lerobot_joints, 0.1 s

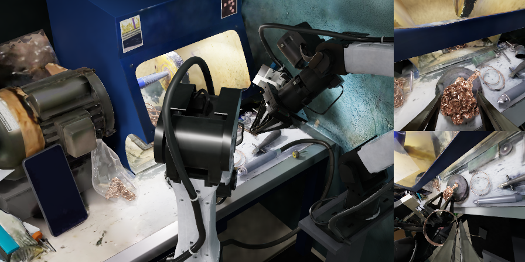R joints 1 53 36 -45 -30 30, 218 -123 134, 41 51 -76, -21 -75 -62, 3. L joints -49 87 22 29 -21 -16, 277 -13 61, 77 -33 -55, -39 -92 1, 60. Camera -409 531 807, 62 -50 -60, -62 -78 0
{"right_j1.pos": 0.6, "right_j2.pos": 52.9, "right_j3.pos": 36.0, "right_j4.pos": -44.5, "right_j5.pos": -29.9, "right_j6.pos": 29.7, "right_grip.pos": 4, "left_j1.pos": -48.6, "left_j2.pos": 87.3, "left_j3.pos": 21.8, "left_j4.pos": 29.1, "left_j5.pos": -20.8, "left_j6.pos": -15.6, "left_grip.pos": 65}

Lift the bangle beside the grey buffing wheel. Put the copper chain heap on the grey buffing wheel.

{"right_j1.pos": 0.6, "right_j2.pos": 52.9, "right_j3.pos": 36.0, "right_j4.pos": -44.5, "right_j5.pos": -29.9, "right_j6.pos": 29.7, "right_grip.pos": 0, "left_j1.pos": -47.8, "left_j2.pos": 92.4, "left_j3.pos": 20.3, "left_j4.pos": 33.0, "left_j5.pos": -19.7, "left_j6.pos": -14.9, "left_grip.pos": 21}
